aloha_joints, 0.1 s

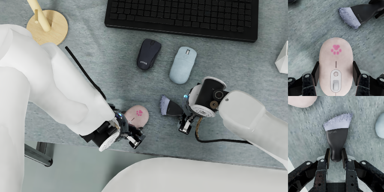R joints -40 -13 72 -78 49 -13 69, 344 -67 18, 5 14 -99, 95 -33 0, 28. L joints -82 6 -148 -104 41 29 18, 310 76 22, 31 -29 -91, -65 -76 2, 60. Camera 94 25 981, 29 2 -96, 8 -100 0
[-1.433, 0.099, -2.582, -1.818, 0.714, 0.498, 0.306, 0.67, -0.705, -0.223, 1.258, -1.360, 0.852, -0.233, 1.205, 0.31]

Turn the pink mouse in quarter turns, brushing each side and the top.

[-1.506, 0.049, -2.731, -1.768, 0.449, 0.293, 0.243, 0.22, -0.705, -0.223, 1.258, -1.360, 0.852, -0.233, 1.205, 0.00]
